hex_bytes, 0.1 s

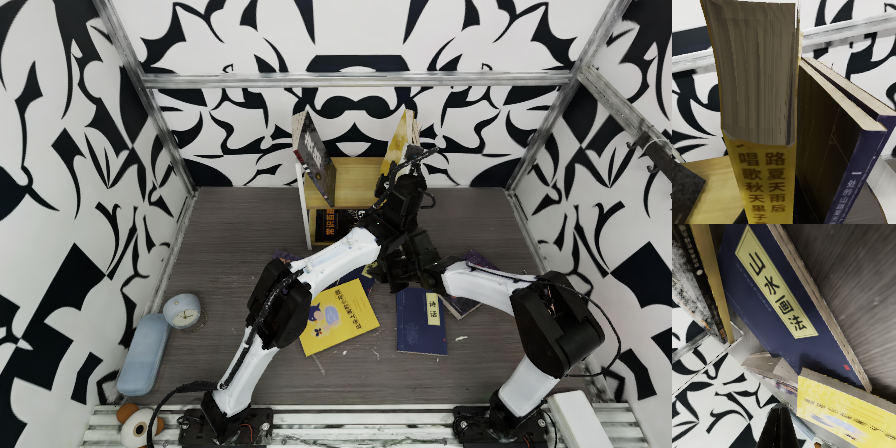R 100 805 473, -63 68 36, 25 62 -74, 0. L 150 566 629, 4 4 100, 98 18 -5, 10. Camera 891, 0 78 62, 100 0 0

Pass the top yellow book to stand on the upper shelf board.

800800800800800800FFF7FD8057FC800800800BFA
